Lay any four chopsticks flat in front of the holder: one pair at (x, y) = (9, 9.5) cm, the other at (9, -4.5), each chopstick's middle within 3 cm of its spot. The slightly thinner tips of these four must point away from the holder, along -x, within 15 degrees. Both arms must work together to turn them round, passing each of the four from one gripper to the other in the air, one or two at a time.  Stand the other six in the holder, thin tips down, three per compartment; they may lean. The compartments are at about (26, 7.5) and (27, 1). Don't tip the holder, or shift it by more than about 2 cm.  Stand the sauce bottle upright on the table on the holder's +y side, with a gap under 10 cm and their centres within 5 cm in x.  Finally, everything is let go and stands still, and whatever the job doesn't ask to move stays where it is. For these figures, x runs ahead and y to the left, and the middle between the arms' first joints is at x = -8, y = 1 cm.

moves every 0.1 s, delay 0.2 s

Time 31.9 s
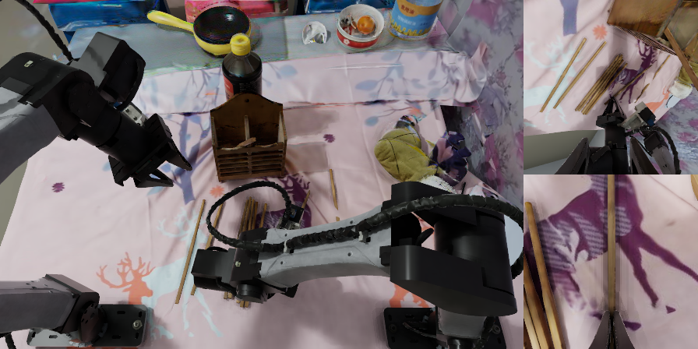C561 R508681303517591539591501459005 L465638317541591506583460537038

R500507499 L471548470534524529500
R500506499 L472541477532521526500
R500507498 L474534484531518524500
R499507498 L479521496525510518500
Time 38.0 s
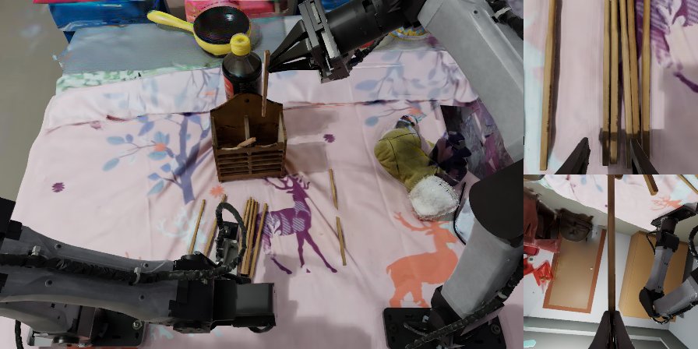C561 R501600346411544488524524406006 L484679289510590543598498481038

hold
R500512504499500500495 L500500500500500500490
R500523507498500499495 L500500500500500500490
R499543512496500499495 L499502500500500501494
R498557518495500500495 L498504500
R497565522495500500495 L497506500500500503500
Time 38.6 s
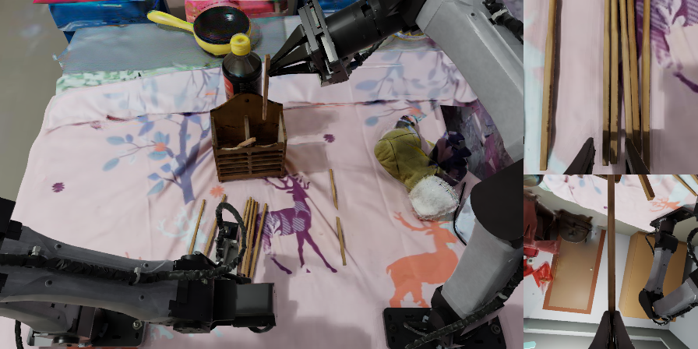C561 R502605346411544487525522406006 L484679289510590543598498481029

R496565525496500501495 L496507500500500504500
R494558524496500502495 L495508500500500504500
R494554521496499502495 L495507500500500504500
R495537514497499503495 L496507500500500503500
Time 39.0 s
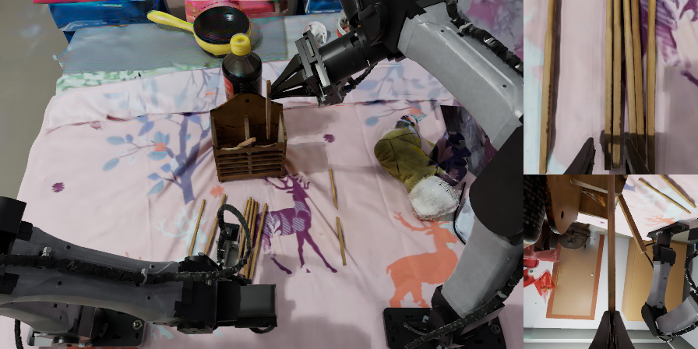C561 R502625351412546485524516404006 L483681289507590543598502481029

R496522509498499503495 L495507500500500504500
R497513505498499503517 L496506500500500503500
R498512504497499502517 L496505500
R498513503496499502514 L495505499
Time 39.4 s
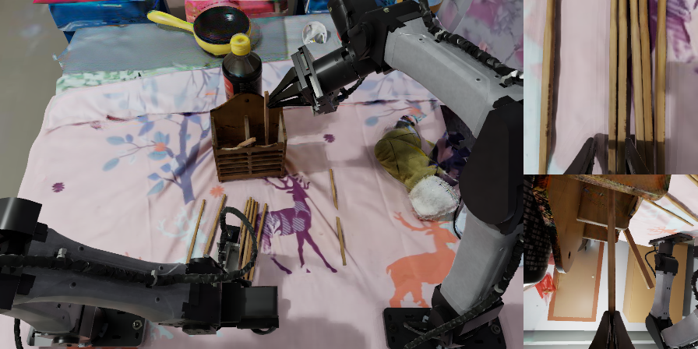C561 R501629353412545486524517404014 L482683290505590543598504481029

R499513502496499501500 L495505499
R499513502496499501500 L495505499
R499511501496500500500 L495505499
R500506500 L495505499
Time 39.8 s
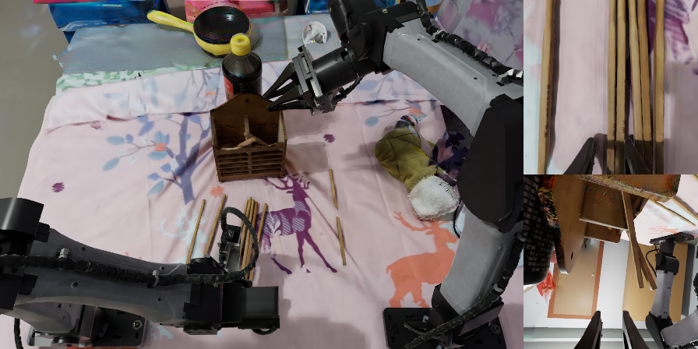C561 R501631354411544485525516404021 L483683290505590543598504481029

L495504499
L495504499
L495504499
L495505499499500503489
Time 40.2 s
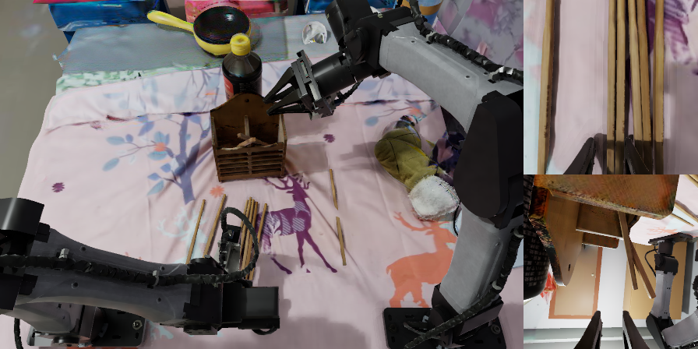C561 R501633354411543484525514404021 L483683290505590543598504481029

L495505499499500503489
L493505499499500503476
L491505499499500504482
L489505499499500504489
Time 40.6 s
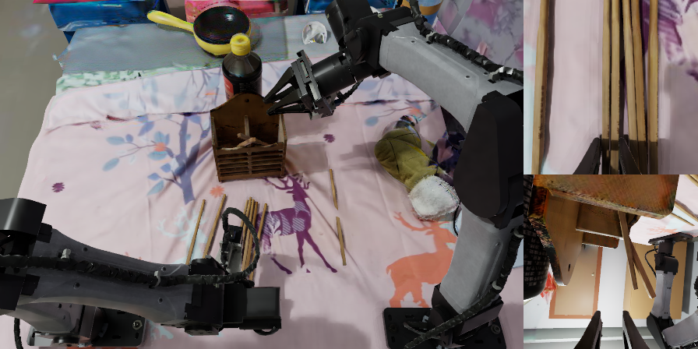C561 R501633354411543484525514404021 L484683290506590544598502481012

L489505499499500504489
L490503499499500504489
L490501499499500504490
L490491499498500504490
L490482498498499504490
R506497501502499499500 L489458500494494500490
R513495502504499497500 L494434501491489493490
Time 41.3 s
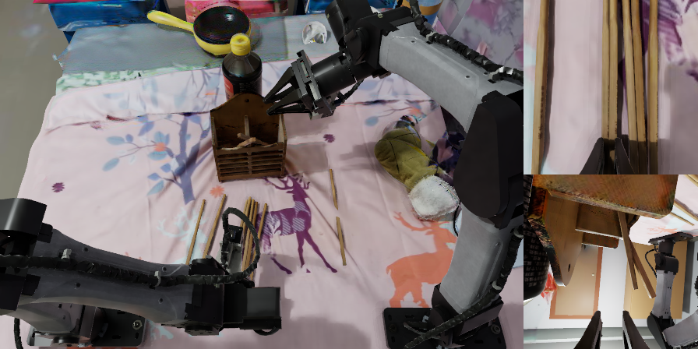C561 R501633354411543484524514404021 L482683290503590543598506481012

R515492484513497489500 L496417508486481483490
R514489465522495482500 L489414511483475480490
R508491447529492475517 L481423515480473480490
R503491436534490472517 L479429515478473480490
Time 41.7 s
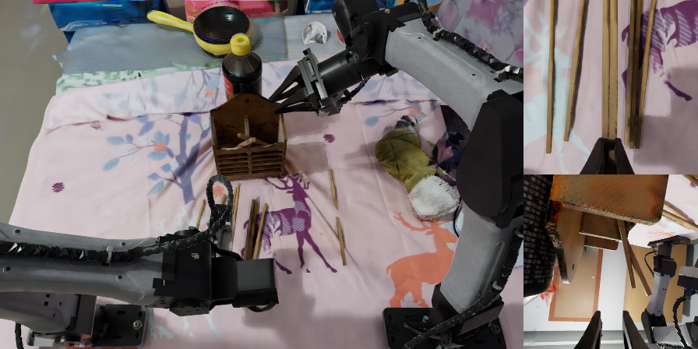C561 R505632350416553487527520406025 L481658294511594533599488501012

R498503442535489469509 L483432519477474477490
R499518452535491467500 L488431521477475475490
R499531466534492465500 L493431525479477472490
R499536475535492465500 L498431526480480470490
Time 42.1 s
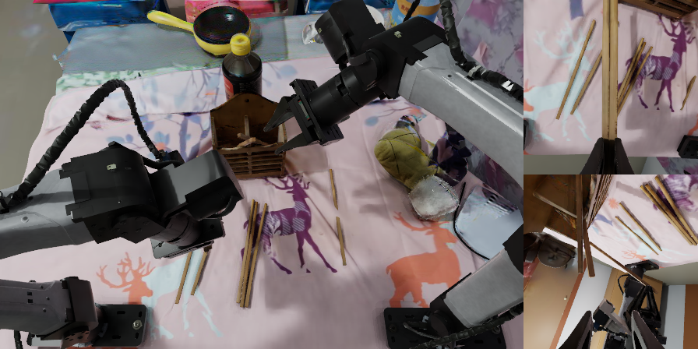C561 R502629330432573493547536419037 L475640304520596521590474534012

R497538486536491466500 L503433530480482468490
R496540493537489467500 L508434533481484467490
R495546503537487468500 L513436537481486466490
R493556511535486467500 L517435539481487464490
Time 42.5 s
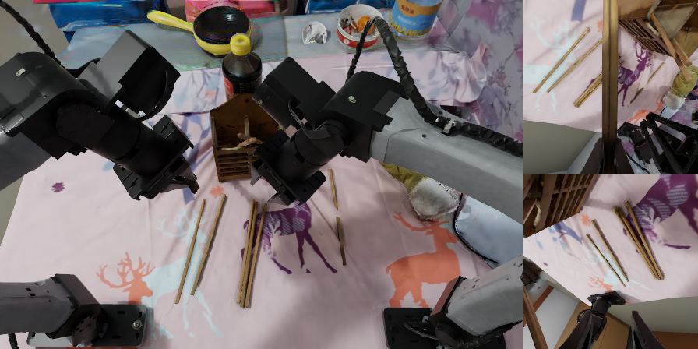C561 R498642315462592509574536442037 L473619321544589512563461567012

R493565520533484467500 L522440539479487462490
R491566526531482468500 L525443539478486461490
R491562532526480472500 L527453532476488462490
R491557535523480475500 L527458527476488463490
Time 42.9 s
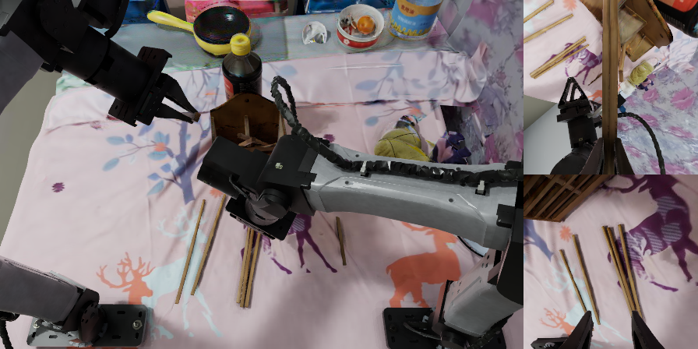C561 R495661316487596525590522462037 L476607337565576506538461584011

R494539530516483482500 L523466517481492469490
R495523523511485487500 L519469511487494475490
R496505517509490493500 L513474505494498482490
R496496513508493496500 L508479502498499487490
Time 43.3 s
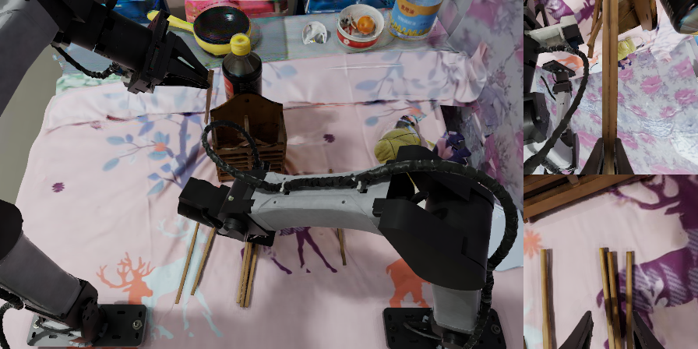C561 R493679321502594534598505482037 L482602345582557499517476595011

R496494511508496497500 L505482501501500491490
R497494510507498497500 L503484500502500493490
R498495510507499498500 L502484499503501493490
R499495510506499498500 L502484499503501493490
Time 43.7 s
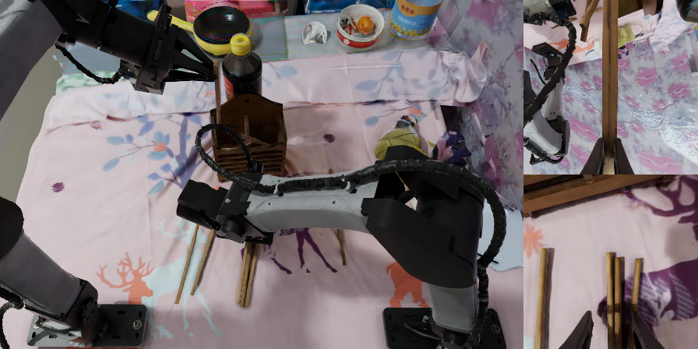C561 R492679322501594535599504485037 L483601346584554499515478596011

R501497507505499497500 L501486499503501495490
R500498505504499498500 L500489498503501496490
R500499503 L500491497503501498490
L500492498
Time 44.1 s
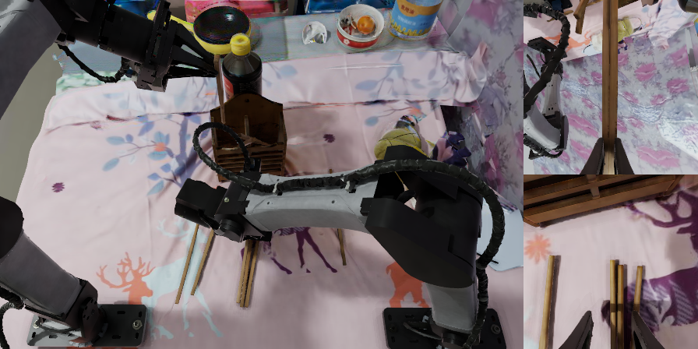C561 R492678325502591540599503487037 L483599346587549499515477596011

L499494498
L499495498
L499496499
L499497499
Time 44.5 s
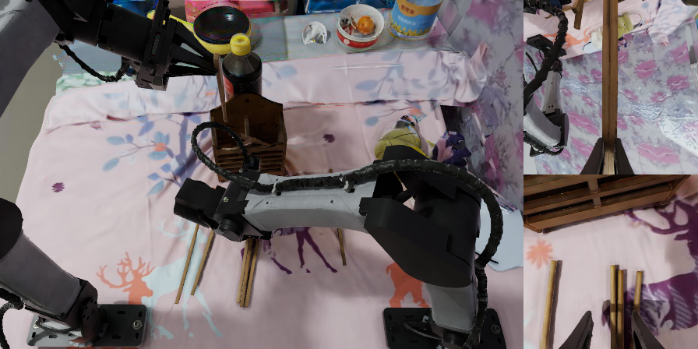C561 R492677325503591541599503487037 L483598346587549499515476596011

hold
hold
hold
hold
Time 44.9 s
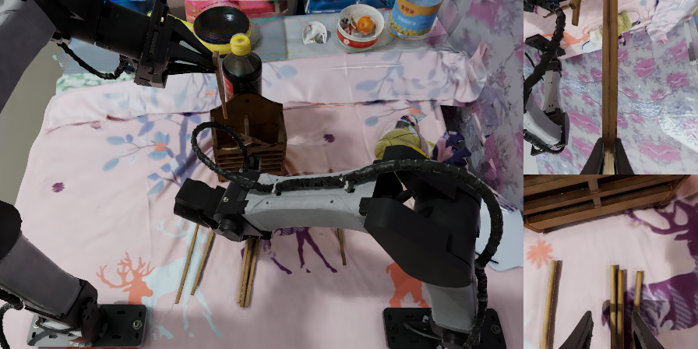C561 R492677325503591541599503487037 L483596346588548499515474596011

hold
hold
hold
hold
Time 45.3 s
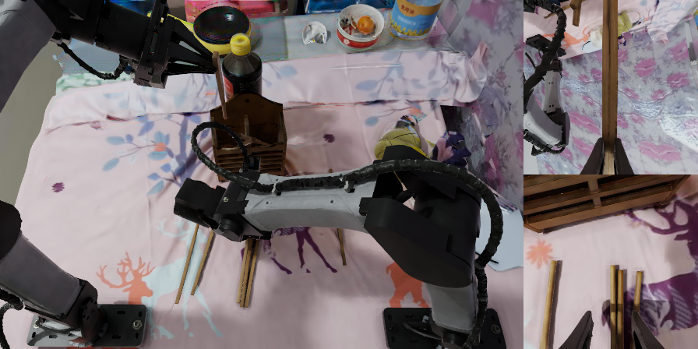C561 R492677325503591541599503487037 L483597345588548499515475596011

R501502499499500500484
R501502499499500500484
R501504498499500499491
R502507498
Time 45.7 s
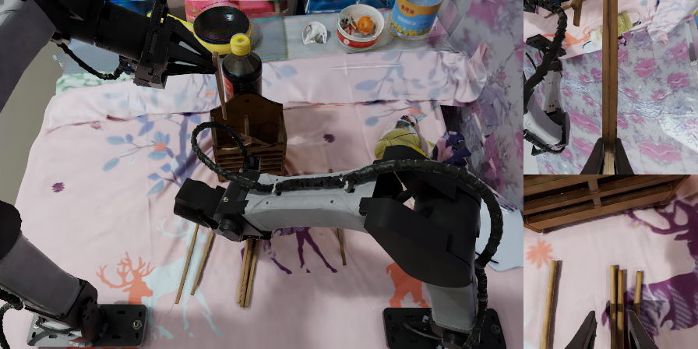C561 R492677325503591541599503487022 L483597345588548499515475596011

R503509498498500498500
R503510498498500497500
R503510497498500497500
R503510497498500497500
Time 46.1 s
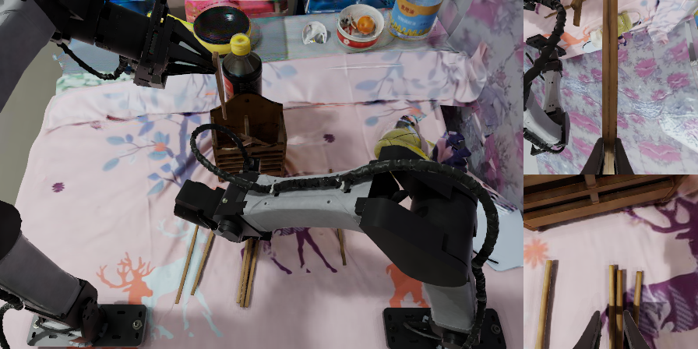C561 R493680325505591540599501487022 L483597345588548499515475596011

R503507498
R502506498
R502506497
R502506495
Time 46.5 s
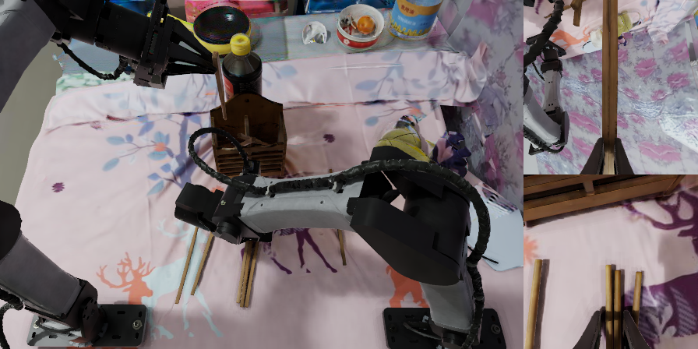C561 R493681325506591540599500487022 L483597345587549499515475596011

R501506490
R501506485
R499506475
R499506467
R500506458 L500511503498500500490
R502506453497501498500 L500523506
R504506450497502498500 L500544512496500500490
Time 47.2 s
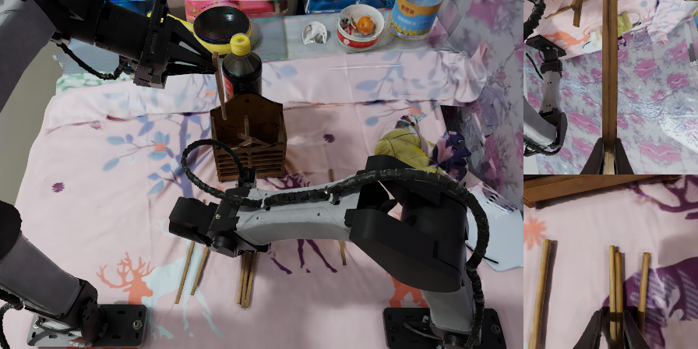C561 R490681318504591542599501488022 L483597346587549499515475596011

R506506448496502498500 L500560516494500499490
R508506451496503498500 L500565519495500498490
R509506454495503497500 L501566522496501497490
R510506464495504497500 L503557521497502496490
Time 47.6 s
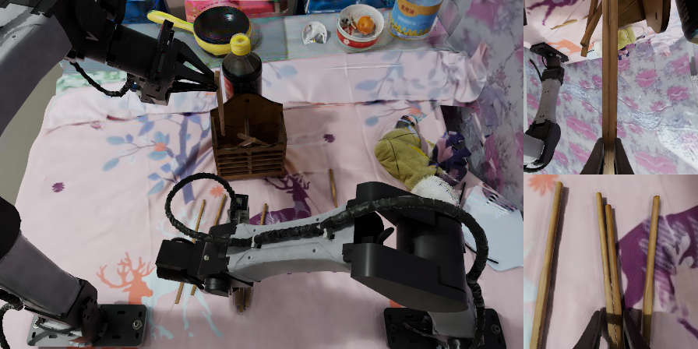C561 R487681303502590544599503490022 L482615349586551497513483598011

R510506472495504497500 L504548517498502496490
R509506481495504497500 L504528510500502496490
R509507487495503497500 L504514504500502496490
R508507489495502497478 L504506502500502496520
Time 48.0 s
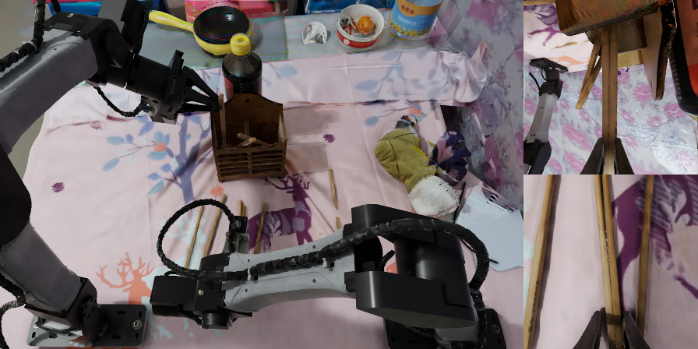C561 R487681297502590544599503488022 L481629353586550496513486598011

R508507490495501497478 L503507500498502497520
R507507490496501497489 L496506499499502498516
R507508490496501497489 L490505499499503500500
R507505491496501497489 L483500489506509507500
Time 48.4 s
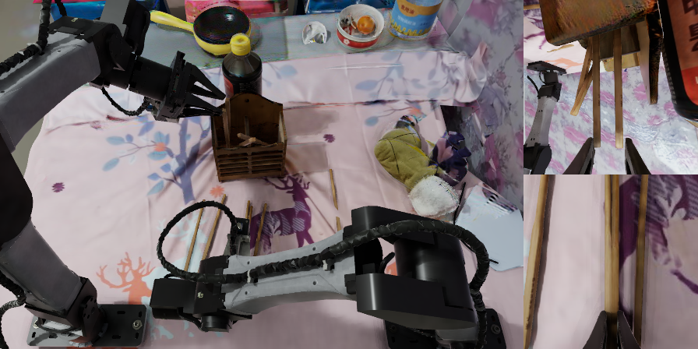C561 R488681297503590543599503487012 L482628354587549497514482597030

R506502492496500497490 L481495477513515513500
R506493493496500497490 L484495463521521519493
R506483494496500497490 L486500452525524524493
R505458495496501500490 L488504444527526527500
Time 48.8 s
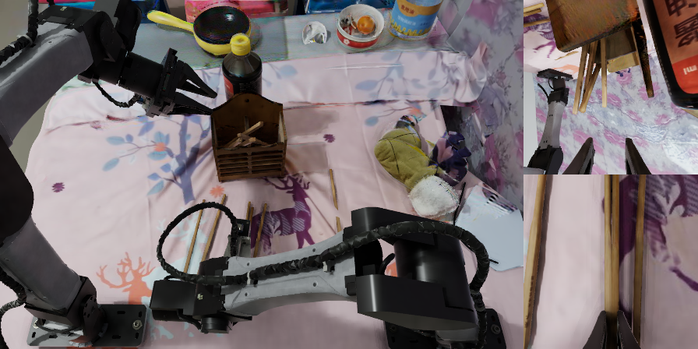C561 R488681296503590543599503486012 L477627352583556495524472593027

R503434497497503504490 L491507441529528529500
R502410500497506510490 L489517443529527530500
R503394503498508515490 L486526448528526531500
R509391507497511518490 L485532452529525531500
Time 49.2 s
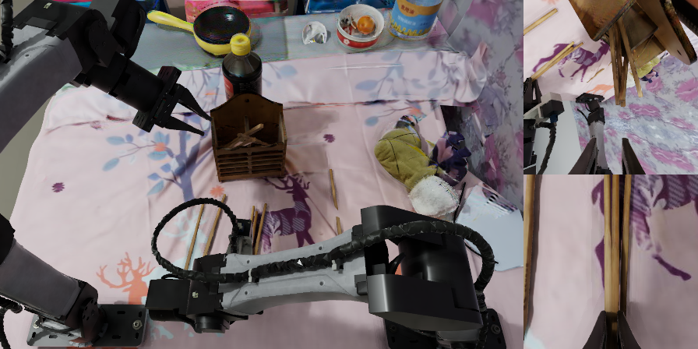C561 R489672293506593535599500484012 L477625334566575495556456571024

R516396509495513518490 L485534457530524530500
R521402515493515519490 L486537462531524529500
R522405519492516521490 L486538467533524528500
R523407524490516525490 L486543472533523526500
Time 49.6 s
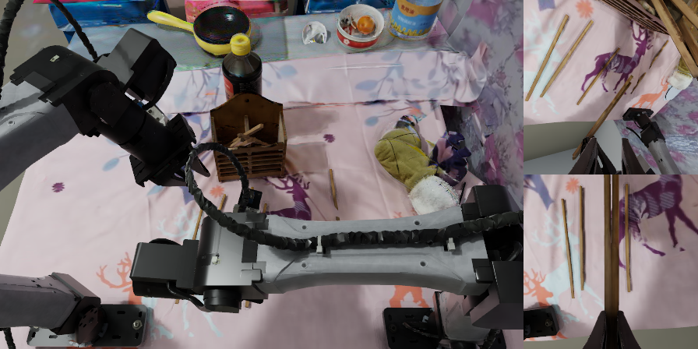C561 R489639293488595528594520471012 L475636312539592502587462533024

R523409528489516528490 L486546475533522525500
R523416536486516531490 L487552480533521523500
R521421540485515533490 L490555483533520522500
R518433546483514534490 L492558491529516517500
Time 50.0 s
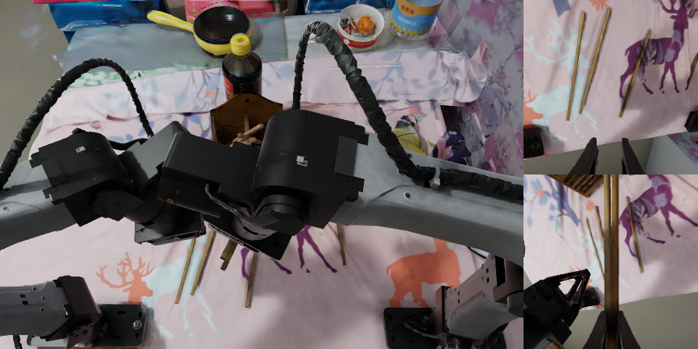C561 R494618301471594519581535452012 L472650298522596515598479498024

R514440548483511535490 L495558499527512513500
R511451552482508536490 L499544509521505506500
R507456554483506537490 L504531513516501502500
R502468556482505537490 L508511514511499497500
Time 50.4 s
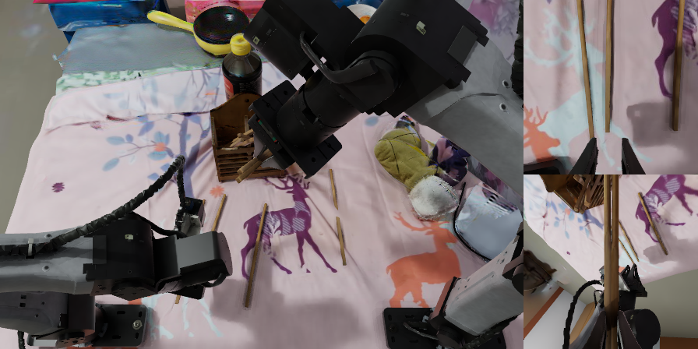C561 R502605319448585508555541427012 L467671291507594532597502474024

R497477557481504537490 L507503512509498497500
R497486552480504535490 L501501509507499498500
R498491547480504534490 L497501507506499500500
R498491532485502527490 L495502506505499502500
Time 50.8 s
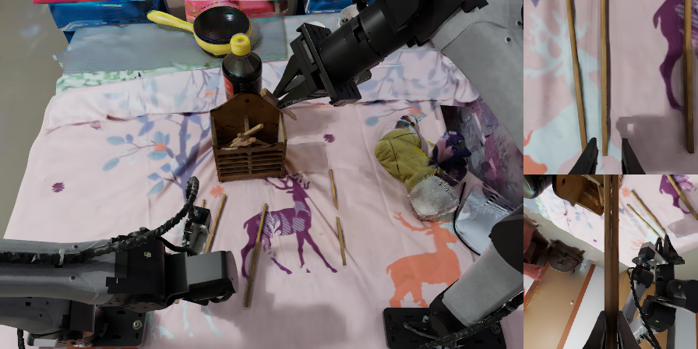C561 R505604338425566497531532411012 L470674293511592537597499474024

R498487521491501522490 L495501506505499502500
R497482511499500515490 L496501505504499501500
R498480504504499511490 L496501503
R499482503506499507490 L498501501
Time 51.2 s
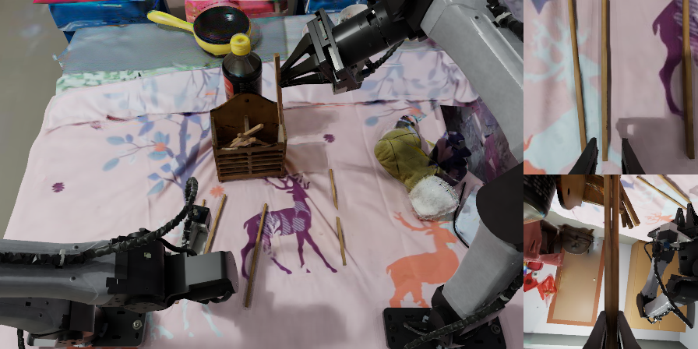C561 R505607347413548490521518404012 L470674294510591540597500475024

R500486503507500505490
R501487504507500504490
R502488504507501504490
R502488503506500503490
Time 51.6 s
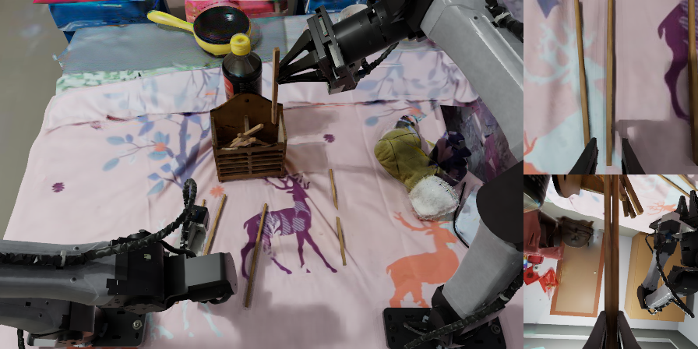C561 R504606347411545489521518404012 L469674295509590542597501475024

R501490500505500502490
R502490499504500502490
R502491499504500501490
R502492498503500501490
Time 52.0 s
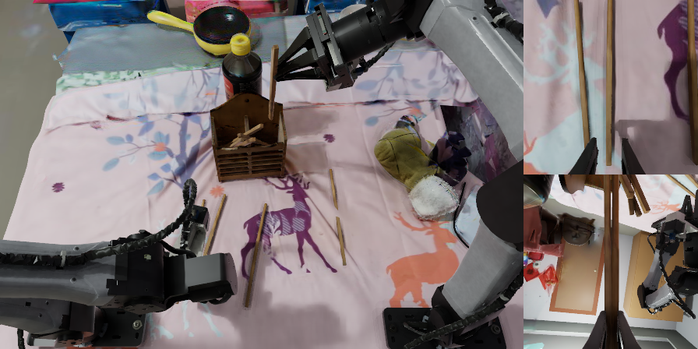C561 R504605347411544490521521405012 L469674295509590542597501475024

R502494498
R501496499
R501498500
hold
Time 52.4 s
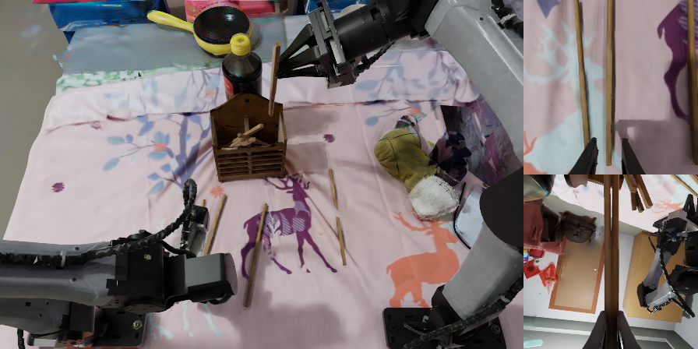C561 R504603347410543491521523405012 L469674295509590542597501475024

hold
hold
hold
hold
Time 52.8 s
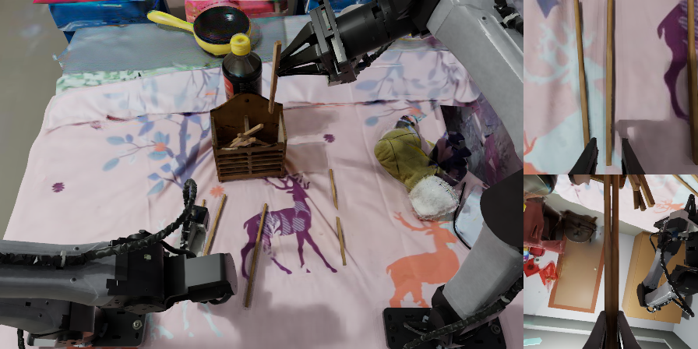C561 R504603347410543491521525405012 L469674295509590542597501475024

R500513503498500499490
R499525506497500499490
R498547511495500499490
R498565516494500499490
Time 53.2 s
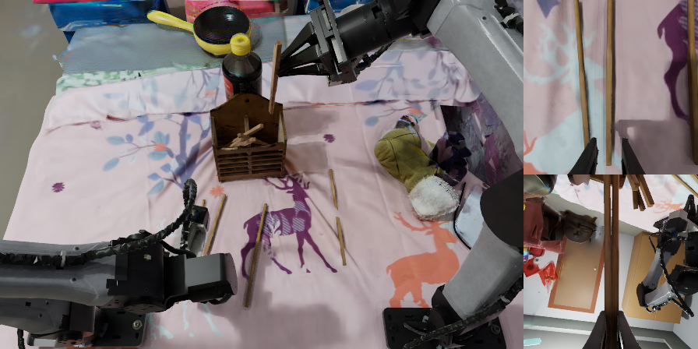C561 R505604347410543491521524405012 L469674295509590542597501475024

R497573520495500500490
R496575524496500500490
R494568523496500501490
R495560520497500500490
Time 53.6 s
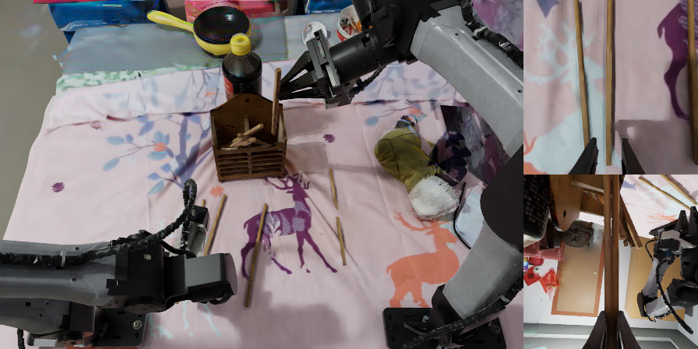C561 R505622350411544488521516404012 L469674295510590542597501475024

R496539513
R497523508
R498515504499499501514
R498515502498500500514
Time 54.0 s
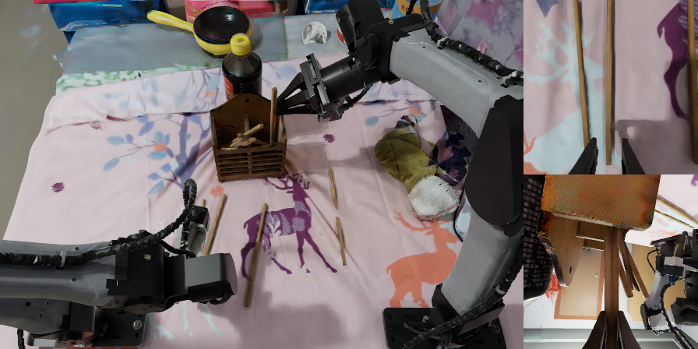C561 R504634354411543488521515403012 L469674295510590542597501475024

R507514503497499500513
R515513504
R528509504502496498500
R537503502508492496500
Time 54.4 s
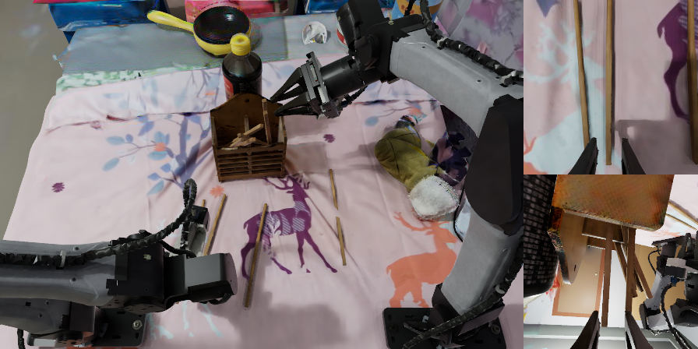C561 R506634355410542488521517404026 L469674295510590542597501475024

R535500495517484495500 L500509499
R531503486522479493500 L501518498500501501500
R523512477525474491500 L501523498
R519517473527471489500 L503522500
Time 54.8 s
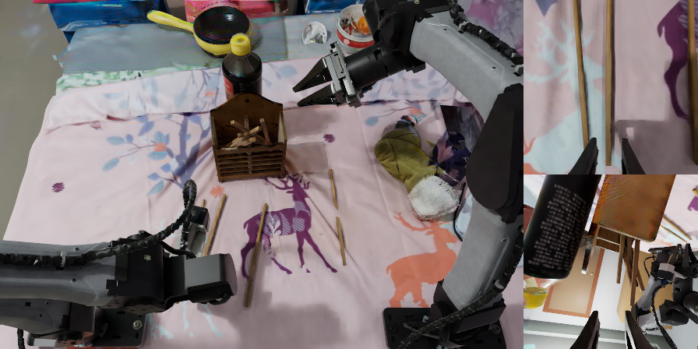C561 R517631359412546488531537412026 L468677294509591541597502474024

R514519471530469489500 L505516501
R511519471532467488500 L506511501
R507518469534466489500 L505509501500500498495
R505516467536466489500 L504508501500500499495
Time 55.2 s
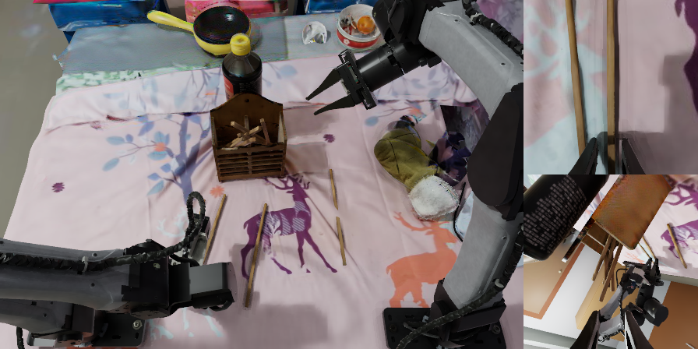C561 R521633354419556482552555435026 L468682294509591541597503474024

R505514465537466489500 L502507501500500499479
R504513469538466490500 L500507500500500501481
R502515473539465490500 L499504499499500501493
R500519475538465490500 L499501499499500501495
